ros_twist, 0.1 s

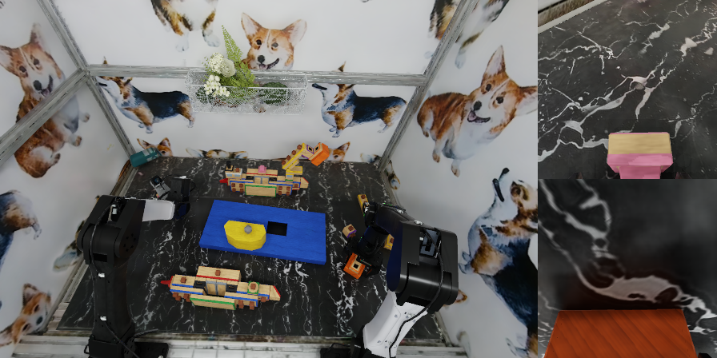R 256 -349 16, -24 15 -96, -57 -82 1, 74. L 507 366 19, 54 66 -52, 76 -65 -2, 52. Camera -49 -51 803, 65 0 -76, 2 -100 2

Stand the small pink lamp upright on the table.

right_twist: {linear: {x: 0.000, y: 0.000, z: 0.000}, angular: {x: 0.00, y: 0.00, z: 0.00}}
right_gripper: {position: 0.075}
left_twist: {linear: {x: 0.014, y: 0.016, z: -0.024}, angular: {x: 0.00, y: 0.00, z: 0.00}}
left_gripper: {position: 0.052}
